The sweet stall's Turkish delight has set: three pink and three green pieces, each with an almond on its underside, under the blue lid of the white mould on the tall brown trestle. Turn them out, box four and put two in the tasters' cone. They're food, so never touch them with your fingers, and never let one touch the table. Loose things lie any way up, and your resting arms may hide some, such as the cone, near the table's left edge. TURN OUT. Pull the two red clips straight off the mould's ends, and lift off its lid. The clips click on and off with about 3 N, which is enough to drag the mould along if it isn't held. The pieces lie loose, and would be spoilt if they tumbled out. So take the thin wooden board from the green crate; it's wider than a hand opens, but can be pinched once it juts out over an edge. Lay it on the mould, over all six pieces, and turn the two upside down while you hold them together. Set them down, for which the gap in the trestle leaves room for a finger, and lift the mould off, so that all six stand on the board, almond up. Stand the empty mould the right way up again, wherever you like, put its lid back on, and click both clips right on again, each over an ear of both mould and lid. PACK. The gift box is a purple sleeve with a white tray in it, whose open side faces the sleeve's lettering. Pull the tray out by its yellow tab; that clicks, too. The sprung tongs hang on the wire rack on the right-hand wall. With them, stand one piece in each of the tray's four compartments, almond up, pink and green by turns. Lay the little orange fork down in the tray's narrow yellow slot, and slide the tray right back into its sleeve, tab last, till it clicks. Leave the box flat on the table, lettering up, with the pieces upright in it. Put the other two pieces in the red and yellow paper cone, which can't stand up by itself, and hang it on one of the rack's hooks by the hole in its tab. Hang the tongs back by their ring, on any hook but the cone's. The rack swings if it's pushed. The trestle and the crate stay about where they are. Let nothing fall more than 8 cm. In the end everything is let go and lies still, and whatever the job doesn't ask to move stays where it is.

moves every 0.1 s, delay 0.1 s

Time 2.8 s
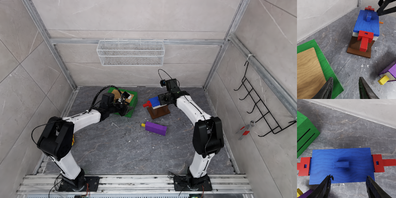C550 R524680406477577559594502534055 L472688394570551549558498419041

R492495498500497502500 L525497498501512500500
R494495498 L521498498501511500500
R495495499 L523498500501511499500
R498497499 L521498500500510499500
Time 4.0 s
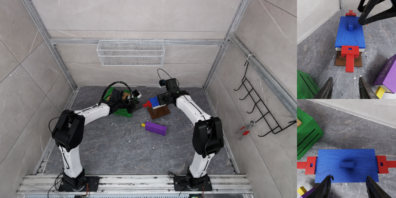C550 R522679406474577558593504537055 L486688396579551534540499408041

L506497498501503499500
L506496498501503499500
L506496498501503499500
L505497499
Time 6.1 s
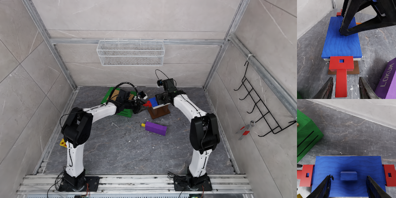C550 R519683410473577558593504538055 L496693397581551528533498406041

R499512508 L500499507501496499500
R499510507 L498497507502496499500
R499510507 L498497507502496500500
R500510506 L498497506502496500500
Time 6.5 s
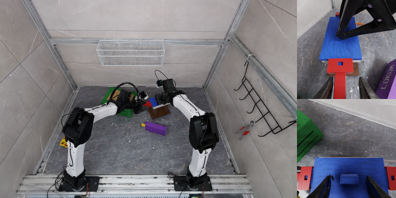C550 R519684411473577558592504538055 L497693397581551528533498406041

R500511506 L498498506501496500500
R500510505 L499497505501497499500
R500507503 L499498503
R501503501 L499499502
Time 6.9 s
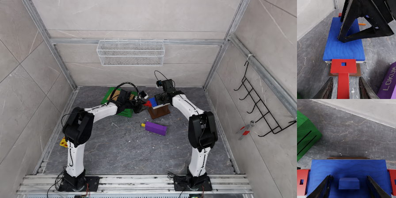C550 R518687412473577558593504538055 L496693399581551530536499407041

hold
hold
L499501499
L499502499
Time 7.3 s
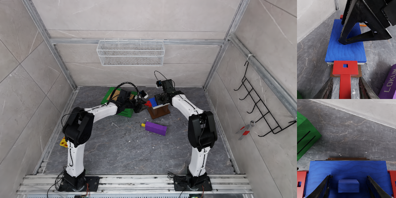C550 R518687412473577558593504537055 L496692399581550531537499407041

L499502499
L499502499
L499502499
L499502498
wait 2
L500498500
R500500499500500500478 L500498500501500500469
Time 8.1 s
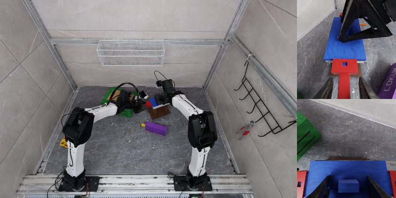C550 R518687412473577558593504537055 L496693399580551531537499407041

R500500499500500500478 L501498500501500500469
R500500499500500500489 L500498500501500500484
L500498500500500500494
L500498500500500500494
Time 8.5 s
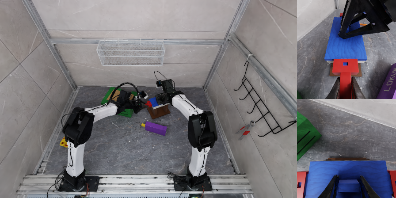C550 R518687412474577558593504537033 L496693399580551531537499407016

L500498500500500500494
hold
L500498500500500500504
R502501499
R503503499 L500498500500500500490
R504505499 L500497500500500501490
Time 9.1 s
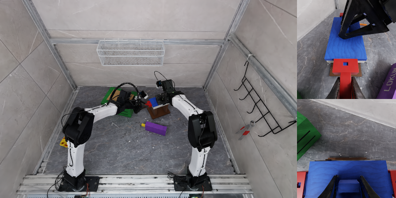C550 R518687412473577558593504537033 L496693399580551531537499407015

R505507498 L500497500500500502504
R505509497 L500496500499500504500
R505511496 L500496500499500505500
R504511496 L496496501499500504500
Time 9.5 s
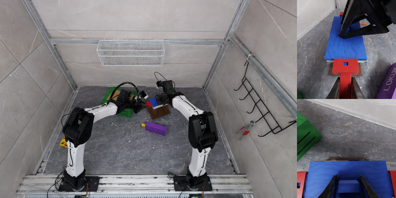C550 R518687412473575560593503538033 L496693399579552531537498407015

R503511496497500500500 L492497501
R503511496496500499500 L490497501
R503511496496500499500 L492497501
R503511495495500499500 L490497499
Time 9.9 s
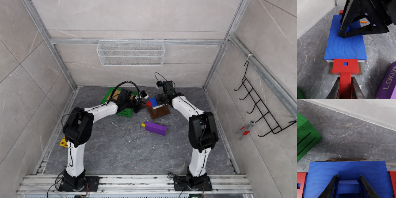C550 R518687412472574561593503538033 L496693399578554530537499407015

R504511495495500499500 L487497498
R503511496496500499500 L485497497
R504510496496500499500 L483497496
R504510496496500499500 L486497497
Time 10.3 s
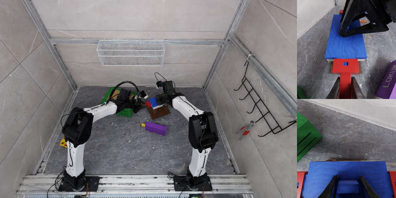C550 R518687412472574561592504538033 L495693398578554530536499407015

R503510496496500499500 L490497498
R503510496496500499500 L493497499
R503510496496500498500 L494497500501500500490
R503509496497500498500 L494497500
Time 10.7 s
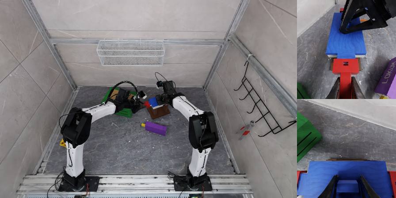C550 R518687412471574560592504538033 L493693398578555529536498407015

R503509496497500498500 L494497499501500500504
R503509496497500498500 L495497500
R503509496497501498500 L497497500
R502509496497501498500 L501498499501501499490
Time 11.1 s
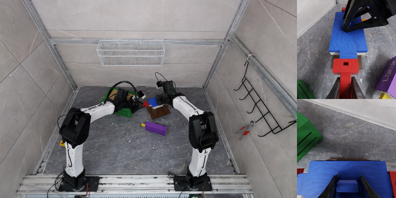C550 R518687412471574560592504538033 L491692398578555530537499407016

R502508496497500499500 L503500498
R502508496497500499500 L503500498
R501508496497500499500 L503499498
R501508497 L503498499
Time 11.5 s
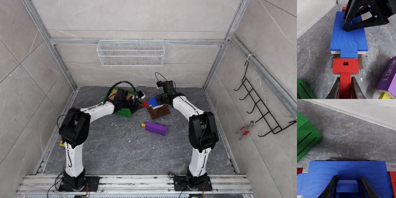C550 R518687412471574560592504538033 L491693398578555530537499407016

R501507498 L502498500
R501506498 L502497501
R501506498 L502498501
R501506498
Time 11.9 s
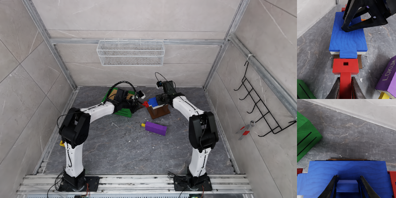C550 R518687412471574560592504538033 L491692398578555530537499407016

R501506498
R501506498
R501506498
R501506498
R501506498
R501506498
R499503498498500499521 L490500493500500498490
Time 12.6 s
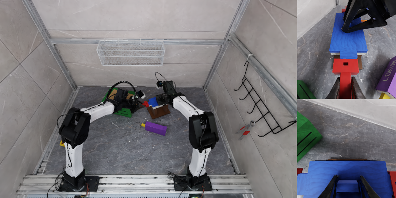C550 R518687412471574560592504538033 L491692398578554530537499407016

R497500498498500499521 L480500486501500496490
R494498498498499500511 L472496476501502497490
R490496497498498500500 L467488475502503497490
R489495497 L471482477503504498490
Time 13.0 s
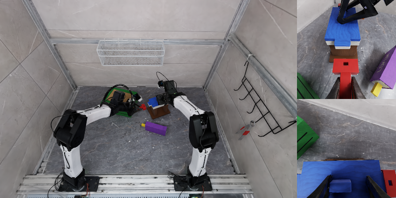C550 R521687413473575561593504536054 L485693392580553529536497407016

R490495497 L472484473503506498490
R490495498 L472491468501507500490
R489495498 L472500466498507501490
R489495498 L471510465496507502490
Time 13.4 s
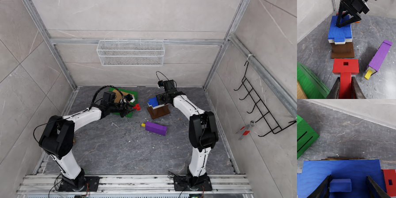C550 R521687413474576560593504536054 L476685385582549529532502405016

R489495498 L470517464496507502490
R491495499 L474521467495507502490
R491495500 L476528468495507502490
R492495500 L479532470496507501490
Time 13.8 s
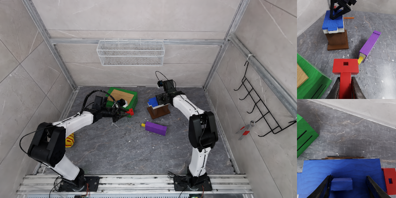C550 R520687412475577559593503536054 L466687377583549526528503404016

R493496501 L479535470495506501490
R494497501 L479538472496506500490
R495496502 L481536474498506500490
R495497502 L481537474499506499490
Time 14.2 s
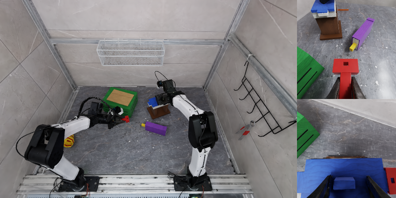C550 R520687412475577558593503537054 L459697369583551521524500403016

R496497502 L482538474499506499490
R497497502 L482537476499506499490
R497497502 L484536478498506499504
R498497502 L490530481497505499490
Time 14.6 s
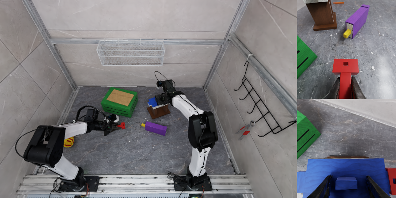C550 R519687412474577558593503537054 L453706363584551519521502402016

R499497503 L493529482496505499494
R500497503 L495526484495504499494
R501497503 L495527485494503499494
R501497503 L495526485494503499490
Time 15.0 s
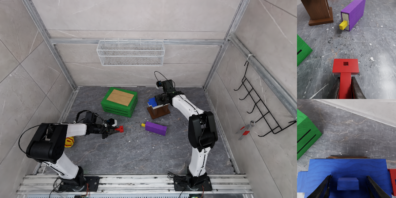C550 R518687411473577557592504538054 L450712361584551518518505402016

R501497503 L497521485494503498490
R501497503 L499519487493502498490
R501497503 L500519488493501498490
R501497503 L500520488492501498490
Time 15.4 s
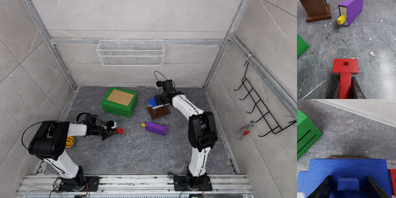C550 R518687411473577557592504538054 L449715360584551517517506402016

R501497503 L500521487492501498490
R501497502 L500520488492501498490
R501497503 L500517488492501498490
R501497502 L500515488492501498490
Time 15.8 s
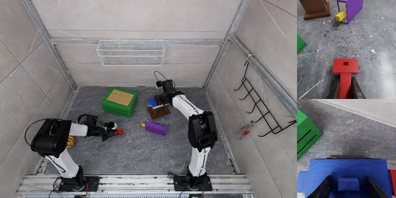C550 R518687412473577557592504538054 L449718360584551517516506401016

R501497502 L500512488492501498490
R501497502 L500512487492501498490
R501497502 L500512487491501498490
R501497502 L500512487491500499490
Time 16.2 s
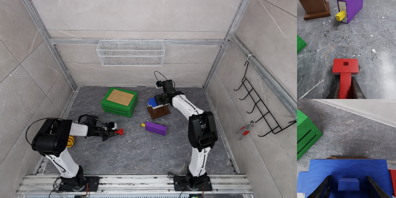C550 R518687412473577557592504538054 L449719360585551517516506401016

R501497502 L500511488492500499490
R501497502 L500507490494500499490
R501497502 L500503495496500499490
R501497502 L500501498
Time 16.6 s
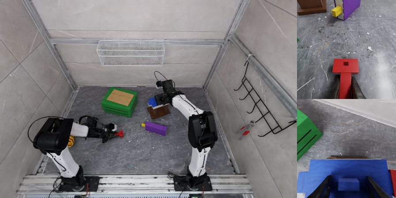C550 R518687412473577558592504538054 L449721358585551514516501401016

R501497502
R501497502
R501497502
R501498502
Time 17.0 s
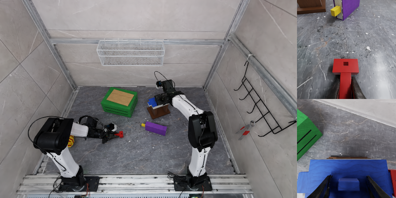C550 R518687412473577558592504538054 L449722357585550513515499401016

R505484497 L500500500500500500520
R508470493501502500500 L500500500500500500520
R513461487499504502500 L500500501500500500515
R517453481498506505500
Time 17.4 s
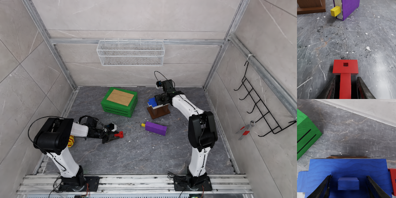C550 R519687411473578556593504538054 L449722357585550513515499401034

R521449476497511510487 L493488499
R525448473496514514487 L486475498
R526453473494517517493 L489463502
R525460473492518518500 L497453507503501501500
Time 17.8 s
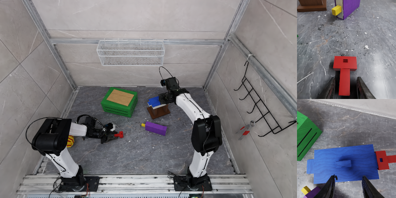C550 R524680405475580554596512527041 L446719357585551513517496402034

R519468477492516518500 L512456512
R514471481493514517500 L521463514500500501500
R511472485494513516500 L527469516
R509472489496512515500 L527470520499497502500
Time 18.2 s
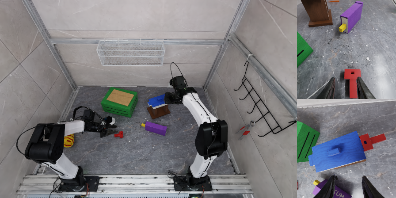C550 R532677400474583550596526508041 L449707361586550513515499401034

R508471492497511515500 L526469527500495503500
R508472494497511514500 L526467530502494504500
R505473495499508512500 L518475525502494503500
R505475496498508512500 L518476525502494503500
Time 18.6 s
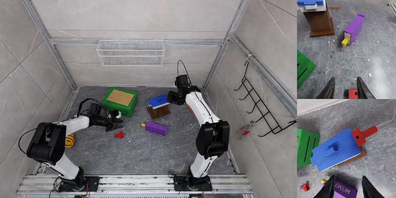C550 R535675399472583548593536493041 L459698367586550512516497401034

R505479496497509512500 L520477527502494503500
R507480498496510513500 L526472531503494504500
R505483499497508511500 L521478525503495503500
R505486499496508511500 L520480524502494503500
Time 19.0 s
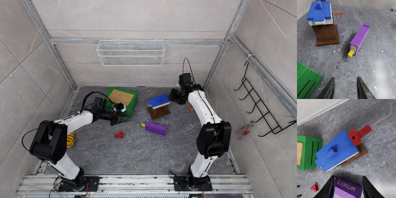C550 R538673399469582548588543482041 L466691373585551514518497402034

R505489499495508511500 L520480525500494504500
R506489500494510512500 L526475530501494504500
R505488500496508510500 L521477525503495503500
R505487499496508511500 L521480524502494503500
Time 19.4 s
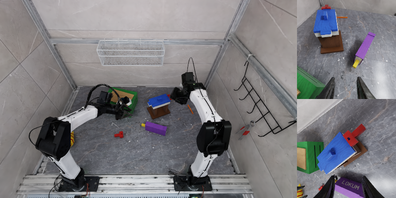C550 R540673400468583546583548471041 L474685380584552515520497402034

R505487499495509512500 L522483525501493503500
R507487500495510513500 L529480530502493503500
R507490503494511514500 L534480530503493503500
R507492504493512515500 L535483531503492503500
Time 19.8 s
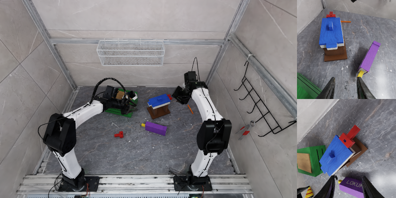C550 R543673400466582545575553460041 L482680386583553517522496403034

R506493505494511514500 L534488530503491503500
R505495508494511514500 L534495530502491504500
R505497510494511514500 L535498530502490504500
R505498513494511514500 L537499531503490503500
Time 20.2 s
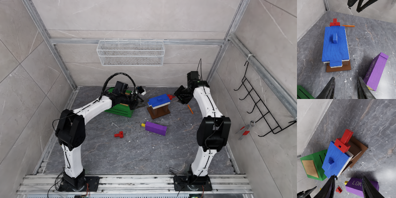C550 R546676403463582543563557446041 L494679393581555519526495404034

R503495509496508511500 L525497523504491502500
R503497511497508511500 L525497523504491502500
R502497513497508512500 L526496525505491502500
R503499517497508512500 L531494529506491501500
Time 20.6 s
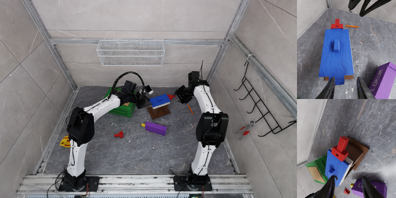C550 R548680406460582541552557436041 L503682398578558522531494405034

R504499518498508511500 L530496524505492501500
R502493512500505508500 L518495516504493501500
R502491511501505508500 L508491513505494501500
R502489513502504508500 L501488510505495500500
